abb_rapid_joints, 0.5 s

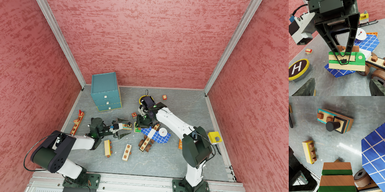R joints 36 107 88 -53 -28 29, 292 8 140, -6 53 -84, 19 -82 -53, 31. L joints -18 90 22 57 53 29, 280 73 143, 31 -94 -13, -91 -26 -31, 77. Camera -78 -48 896, 63 3 -77, 6 -100 1
T_ROB_R: MoveAbsJ [36.2,107.1,88.5,-52.7,-28.3,28.9], vmax, fine, tool0;
T_ROB_R: g_MoveTo 31.0;
T_ROB_L: MoveAbsJ [-18.1,90.2,21.7,56.8,52.8,28.6], vmax, fine, tool0;
T_ROB_L: g_MoveTo 76.8;

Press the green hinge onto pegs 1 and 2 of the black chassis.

T_ROB_R: MoveAbsJ [28.8,111.5,95.4,-67.6,-17.6,40.5], vmax, fine, tool0;
T_ROB_R: g_MoveTo 0.0;
T_ROB_L: MoveAbsJ [-17.7,90.5,21.0,55.3,55.3,29.7], vmax, fine, tool0;
T_ROB_L: g_MoveTo 77.2;
